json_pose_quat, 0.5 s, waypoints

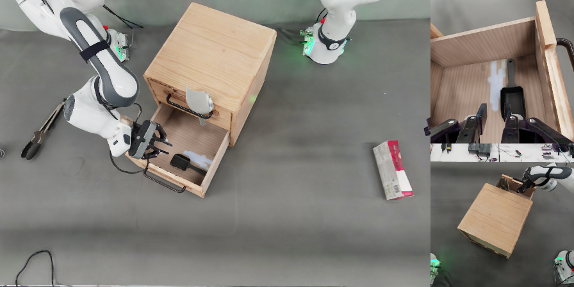R 538 347 162, 8 59 -81, 87 -44 -24, 27. Camera 848 541 1043, -34 -2 -94, 3 100 -3
{"arm": {"position": [0.538, 0.347, 0.162], "rotation": [0.249, -0.827, -0.467, -0.187], "gripper": 0.027}}

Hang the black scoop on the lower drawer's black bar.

{"arm": {"position": [0.520, 0.355, 0.126], "rotation": [0.232, -0.824, -0.468, -0.218]}}
